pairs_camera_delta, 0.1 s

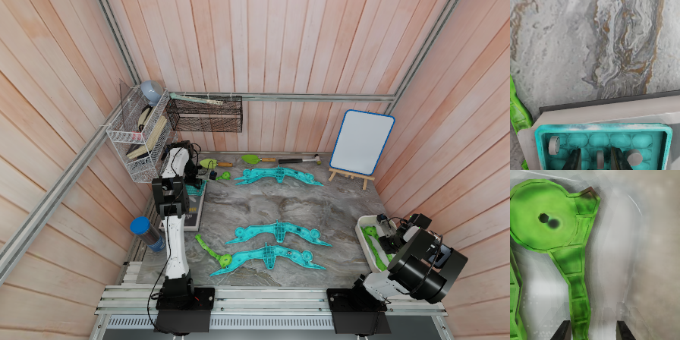R 555 314 867, 18 42 89, 96 -29 -6, 30. L -274 76 1016, 16 66 74, -11 75 -65, 21. Camera 886, 1 -65 -76

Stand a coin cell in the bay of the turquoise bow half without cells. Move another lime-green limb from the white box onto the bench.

R: position x=-6 y=+5 z=-1 rotation rx=-1.5 ry=-1.3 rz=+1.0 grip=-1 | L: position x=+2 y=-1 z=-6 rotation rx=-0.3 ry=+0.1 rz=+0.3 grip=-1
